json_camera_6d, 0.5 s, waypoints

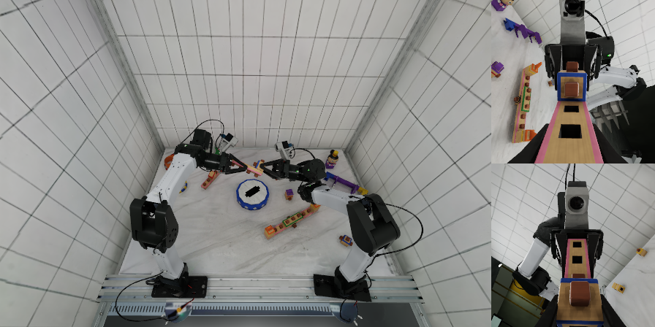R 62 12 742, -98 -18 -10, -13 17 98, 31. L -8 16 731, 97 20 10, 14 -17 -98, 31. Camera 893, 0 -65 -76
{"right": {"position": [0.062, 0.012, 0.742], "rotation": [0.154, -0.970, 0.189, -0.134, 0.170, 0.976], "gripper": 0.031}, "left": {"position": [-0.008, 0.016, 0.731], "rotation": [0.180, -0.965, 0.189, 0.138, -0.166, -0.976], "gripper": 0.031}}

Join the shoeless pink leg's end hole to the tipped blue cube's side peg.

{"right": {"position": [0.062, 0.013, 0.741], "rotation": [0.148, -0.972, 0.185, -0.134, 0.166, 0.977], "gripper": 0.000}, "left": {"position": [-0.011, 0.024, 0.729], "rotation": [0.176, -0.967, 0.186, 0.130, -0.165, -0.978], "gripper": 0.000}}
